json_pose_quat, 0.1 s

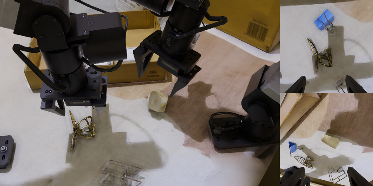R 85 -104 102, -7 28 -96, -63 -76 -18, 76. L 39 57 90, 8 -2 -100, -7 -100 1, 69. Camera -328 -29 566, 64 -6 -77, -9 -100 -1
{"right": {"position": [0.085, -0.104, 0.102], "rotation": [0.123, -0.934, 0.326, 0.078], "gripper": 0.076}, "left": {"position": [0.039, 0.057, 0.090], "rotation": [0.009, 0.999, -0.033, 0.043], "gripper": 0.069}}

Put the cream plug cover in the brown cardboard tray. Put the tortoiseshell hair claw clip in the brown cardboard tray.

{"right": {"position": [0.087, -0.110, 0.090], "rotation": [0.107, -0.909, 0.397, 0.067], "gripper": 0.077}, "left": {"position": [0.039, 0.054, 0.080], "rotation": [0.005, 0.998, 0.018, 0.061]}}
